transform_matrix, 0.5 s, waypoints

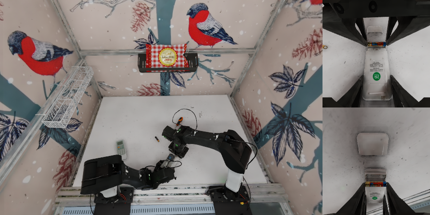R 209 -46 38, 0 -1 -100, -61 -79 0, 44. L 146 5 16, 60 -47 -65, -63 -78 -1, 54. Camera -117 55 875, 64 -1 -77, -1 -100 0
right matrix: 0.795 -0.607 -0.001 0.209 -0.607 -0.794 -0.005 -0.046 0.002 0.005 -1.000 0.038; gripper: 0.044
left matrix: 0.503 -0.626 0.596 0.146 -0.409 -0.780 -0.473 0.005 0.761 -0.006 -0.649 0.016; gripper: 0.054

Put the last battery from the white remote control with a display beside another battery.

right matrix: 0.883 -0.454 0.116 0.243 -0.452 -0.891 -0.045 -0.003 0.124 -0.012 -0.992 0.071; gripper: 0.033
left matrix: 0.500 -0.621 0.604 0.148 -0.407 -0.784 -0.469 0.006 0.765 -0.011 -0.644 0.017; gripper: 0.040
